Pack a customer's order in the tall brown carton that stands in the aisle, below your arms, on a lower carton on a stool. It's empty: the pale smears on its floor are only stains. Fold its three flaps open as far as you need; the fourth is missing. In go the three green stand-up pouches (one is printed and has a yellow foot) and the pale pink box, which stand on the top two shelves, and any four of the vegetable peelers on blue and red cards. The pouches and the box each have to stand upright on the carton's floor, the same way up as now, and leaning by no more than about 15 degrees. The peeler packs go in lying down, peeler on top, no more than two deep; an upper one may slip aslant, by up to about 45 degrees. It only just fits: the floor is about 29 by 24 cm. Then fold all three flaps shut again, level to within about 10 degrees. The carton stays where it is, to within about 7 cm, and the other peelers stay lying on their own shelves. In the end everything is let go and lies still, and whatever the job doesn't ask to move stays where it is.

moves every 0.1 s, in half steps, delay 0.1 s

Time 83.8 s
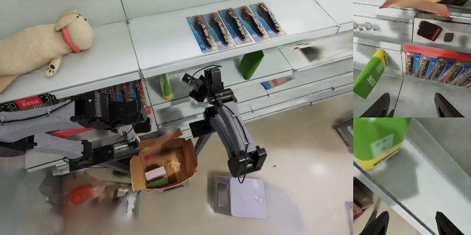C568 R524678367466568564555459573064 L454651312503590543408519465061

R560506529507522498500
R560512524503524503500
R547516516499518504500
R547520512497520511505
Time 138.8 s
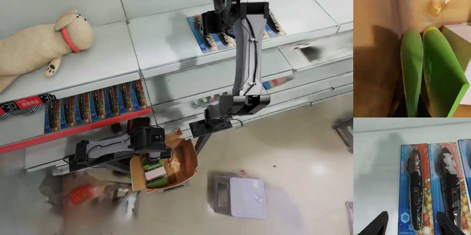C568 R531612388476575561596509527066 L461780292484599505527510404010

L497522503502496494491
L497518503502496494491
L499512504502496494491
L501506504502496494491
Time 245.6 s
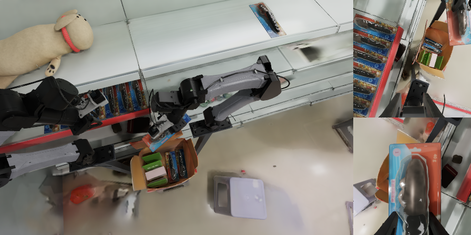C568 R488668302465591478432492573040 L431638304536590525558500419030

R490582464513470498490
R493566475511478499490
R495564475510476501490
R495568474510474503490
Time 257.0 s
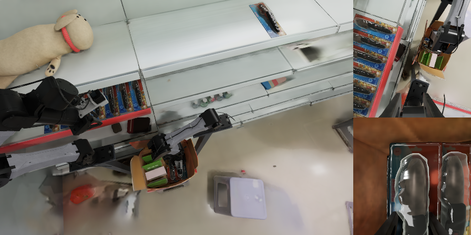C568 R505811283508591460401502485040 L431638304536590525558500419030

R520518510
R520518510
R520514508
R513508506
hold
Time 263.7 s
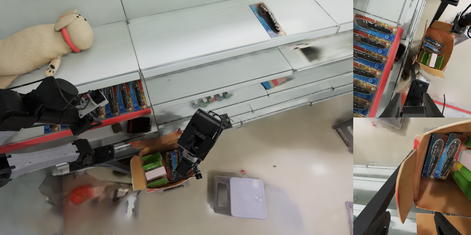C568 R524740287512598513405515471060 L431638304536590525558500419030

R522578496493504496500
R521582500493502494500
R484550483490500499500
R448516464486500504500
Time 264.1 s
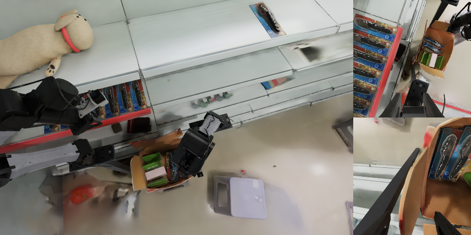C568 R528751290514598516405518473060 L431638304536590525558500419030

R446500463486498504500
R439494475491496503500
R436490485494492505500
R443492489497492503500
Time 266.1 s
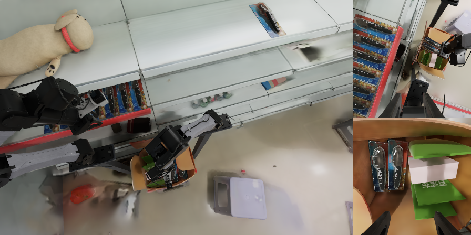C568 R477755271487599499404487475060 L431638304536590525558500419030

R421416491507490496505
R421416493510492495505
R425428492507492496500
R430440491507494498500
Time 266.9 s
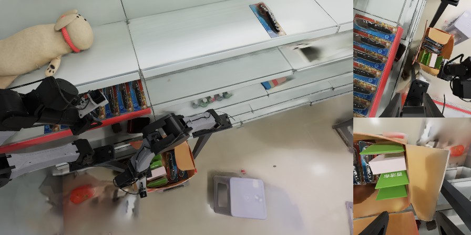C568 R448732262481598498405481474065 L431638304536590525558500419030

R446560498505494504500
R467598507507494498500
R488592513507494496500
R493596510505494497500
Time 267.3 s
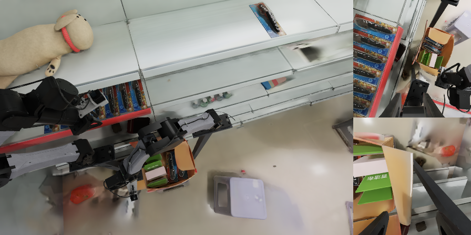C568 R440739261480598499405481474065 L431638304536590525558500419030

R489594507
R483592501
R515570513499496502500
R544538522500496500500
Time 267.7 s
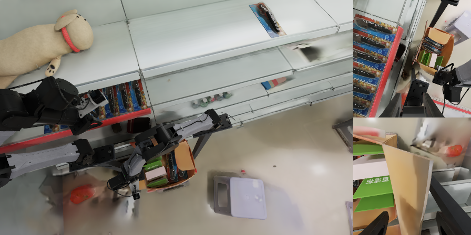C568 R442749262483598501405483473065 L431638304536590525558500419031

R552518522
R559498520500496500500
R553480512497498503500
R548480508497498503500
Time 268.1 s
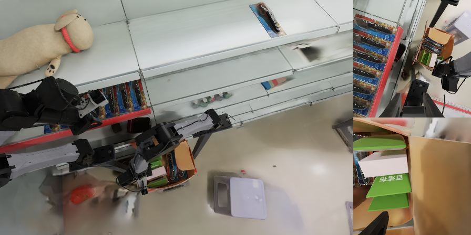C568 R453752268487599504405489472065 L431638304536590525558500419031

R555496506496498501500
R560510503497498497500
R563518506497498495500
R563536506498500491500
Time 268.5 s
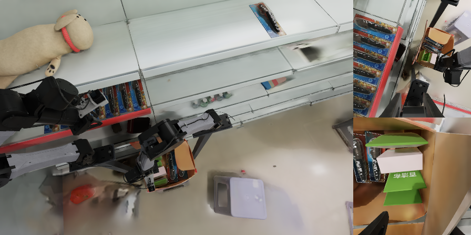C568 R463752272491599506404493472065 L431638304536590525558500419031

R561550506500500487500
R555556504498500487500
R557576505499500483500
R560594508501498477500
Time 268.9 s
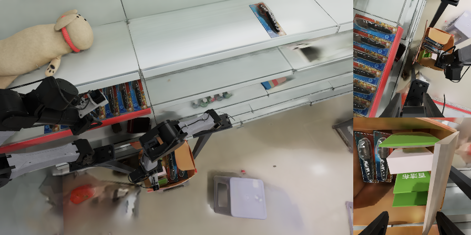C568 R466754272493599507404495472065 L431638304536590525558500419031

R557600507501498475500
R540592499500498479500
R526522516498498487495
R525460541498498491495
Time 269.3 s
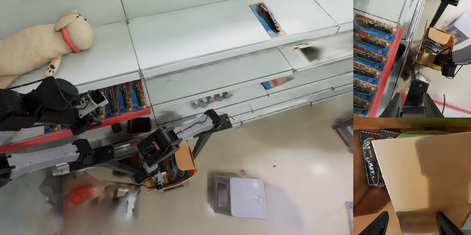C568 R470765274500600509404502472063 L431638304536590525558500419031

R525414562498496493490
R506380564496496499493
R485370558494494507490
R494374563496490505493
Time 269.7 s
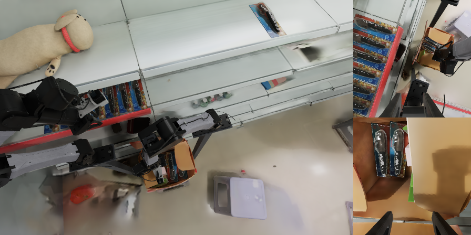C568 R471748283499600508403501474051 L431638304536590525558500419031

R508384571502488501489
R514388577505488497493
R519430556506490495500
R523468536506490493500
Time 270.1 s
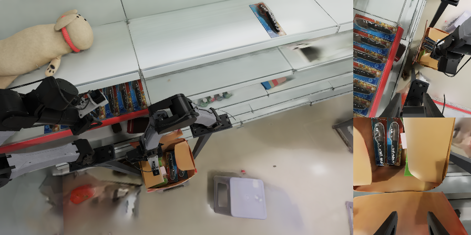C568 R468728292494600506404496474041 L431638304536590525558500419031

R530504519505490489500
R531514516505490489500
R526514512505492491500
R522514509504492493500
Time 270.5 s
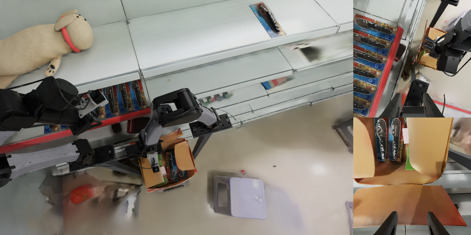C568 R469727293496600507404498472041 L431638304536590525558500419031

R519512508504494495500
R511510505
R505508504
R502506501
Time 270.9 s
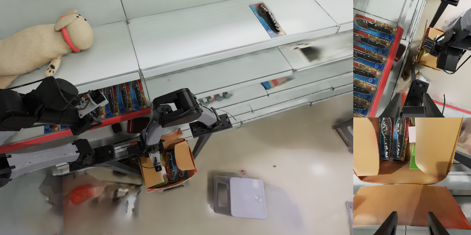C568 R471728294498600509405500469041 L431638304536590525558500419031

R500506500
R500506500
R500504500
R500504500
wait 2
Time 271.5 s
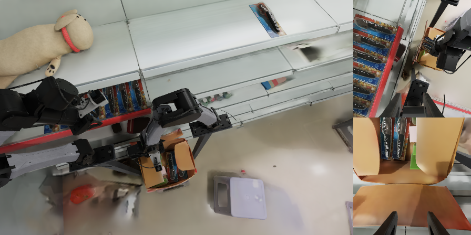C568 R471728294498600509405501469041 L431638304536590525558500419031

hold
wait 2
R493496529
R491490558501504502500
R490488574
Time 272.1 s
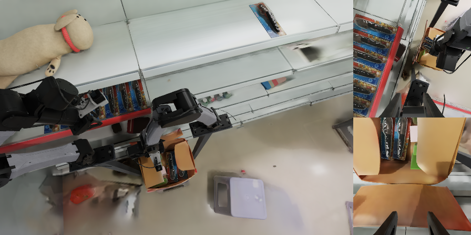C568 R472729297499600510405502470041 L431638304536590525558500419031

R483480583501504504500
R474470580502500509500
R468464572501500511500
R467472574500498513500
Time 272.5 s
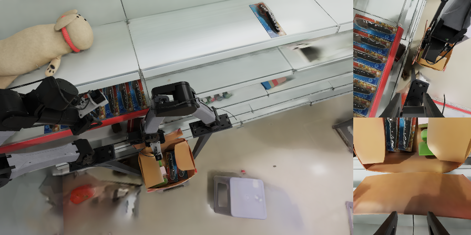C568 R472729311503599511403506475041 L431638304536590525558500419031

R469484574501498511500
R473514561501496511500
R474540544501496511500
R480568525500494508500
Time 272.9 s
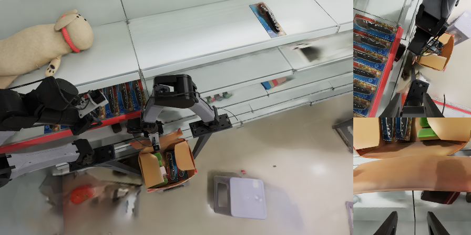C568 R469730322500599512403502477041 L431638304536590525558500419031

R488586517501494504500
R486562512500496506500
R490530478498498508500
R493504448495498509500
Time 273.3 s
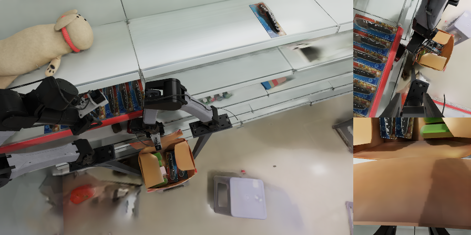C568 R470742323501599512403504475041 L431638304536590525558500419031

R501498434494500507500
R515504417489502503500
R516510413485504502500
R519514410481506501500
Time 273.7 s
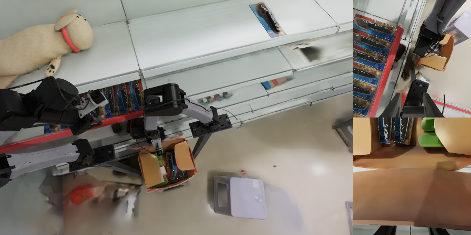C568 R471743315500599512404503471041 L431638304536590525558500419031

R521530408479506500500
R525544409478506497500
R524554413476506497500
R518556420478506497500
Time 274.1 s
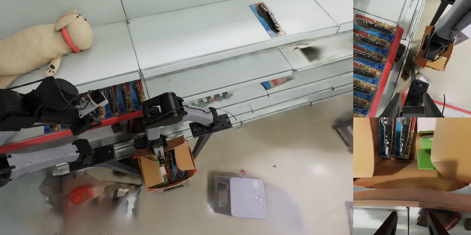C568 R476749302502600506405504469041 L431638304536590525558500419031

R505552426479508500500
R494544431480508502500
R483532438480508504500
R481526446481506507500
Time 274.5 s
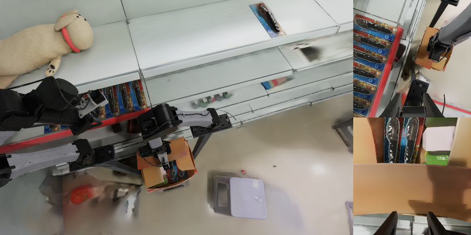C568 R480758295505600502405505469041 L431638304536590525558500419031

R484522456484506506500
R487520461486506504500
R486518462487504502500
R484516462487504502500
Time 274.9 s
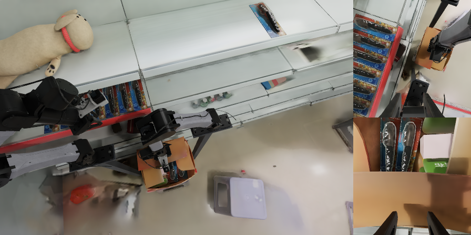C568 R480761293504600500405504470041 L431638304536590525558500419031

R486514464487504502500
R488514463486504504500
R488514463486504504500
R488514463486504504500
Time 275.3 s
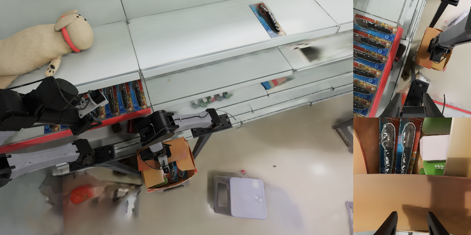C568 R480763293504600500404504471041 L431638304536590525558500419031

R488512463486502504500
R488510465487502502500
R488510465487502502500
R488510465486502504500
R488510465486502504500
R488510465486502504500
R488510465487502502500
R492482472487502502505 L500500500499500502515
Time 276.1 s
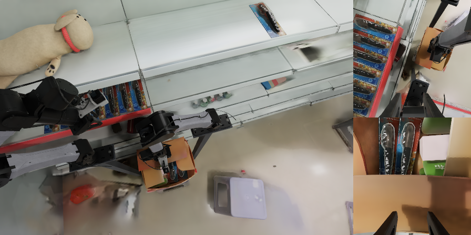C568 R480763293504600500404504471041 L431638304536590525558500419031

R495454482487502502505 L500500500500500500515
R496426484482500503515 L500500500500500500524
R494400486480500502512 L499500502500500500516
R487408481480498502506 L502500501500500500508
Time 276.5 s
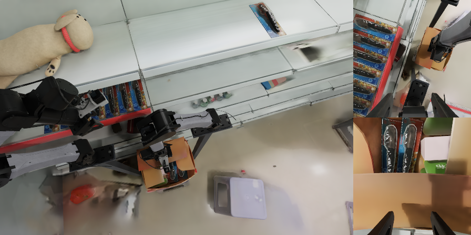C568 R482757293504600499404503471056 L431638304536590525558500419060

R488406484479498500518 L500500500500500500516
R502410486479496494518 L500500500500500500516
R514410489478496489510 L500500500500500500509
R510428486480496492500
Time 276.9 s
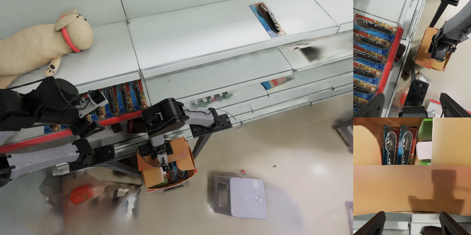C568 R480745292502600492405500470074 L431638304536590525558500419076

R512438487481496492518 L500500500500500500516
R519444487484496491518 L500500500500500500516
R515442486483496493510 L500500500500500500509
R507442485483498495500
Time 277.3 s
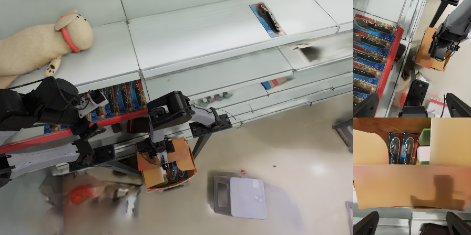C568 R481739292505599489405501469092 L431638304536590525558500419092

R506448487483498495500
R508454488485498495500
R508456488485498495500
R507456485487498496500
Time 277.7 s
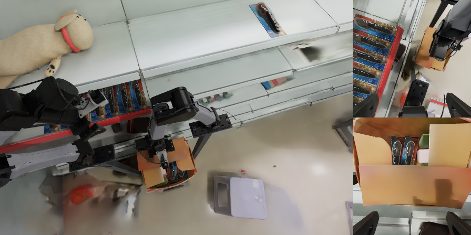C568 R481735292506599486405501468092 L431638304536590525558500419092

R504456487487500496500
R504460487486500498500
R500466487486500498500
R500470487488500498500
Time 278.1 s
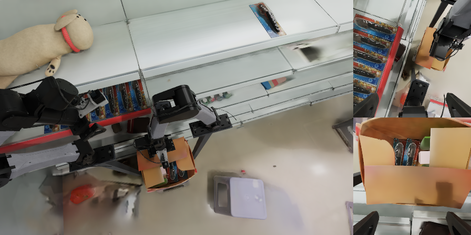C568 R482733292507599485405502468092 L431638304536590525558500419092

R500472487488500498500
R498472485489500501500
R496472484489500501500
R496478486489500501500
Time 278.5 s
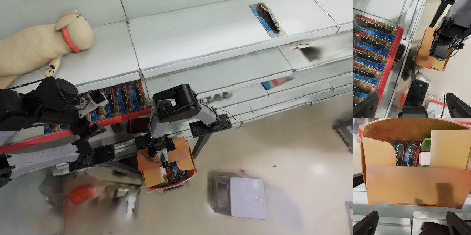C568 R482731291508598483405502468092 L431638304536590525558500419092

R500488492494500500500
R503496497
hold
hold
